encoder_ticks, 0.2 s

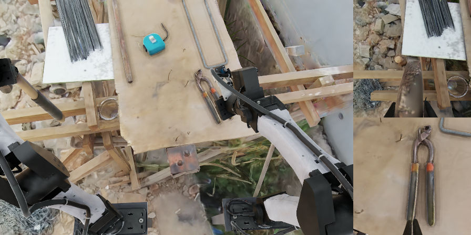R joints 14 81 52 -27 -6 -9, 342 -125 123, 51 25 -82, 43 -90 0, 0. L joints 39 105 109 -61 19 26, 389 474 271, 61 8 -79, 13 -99 0, 27. Camera -22 23 872, 39 0 -92, -4 -100 -1
2203,2974,2637,1742,1975,1941,0,2489,3240,3293,1351,2266,2342,27

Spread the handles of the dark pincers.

2192,3009,2641,1711,1982,1952,0,2490,3232,3288,1353,2277,2340,0
